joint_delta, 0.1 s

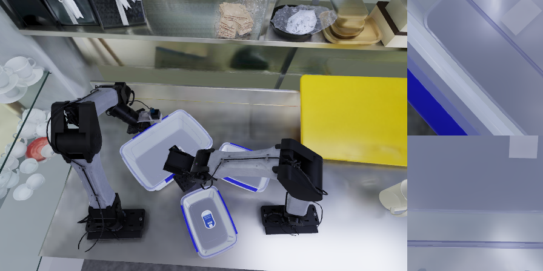R joints 73 105 70 -39 11 33, 147 51 60, 26 19 -95, 62 -79 2, 70. L joints -1 115 79 -59 33 94, 344 212 58, -9 -54 -84, -100 8 5, 0. Camera -120 13 837, 49 -2 -87, -3 -100 1

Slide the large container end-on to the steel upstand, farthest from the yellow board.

R486503488574525479499 L494491483494536485500
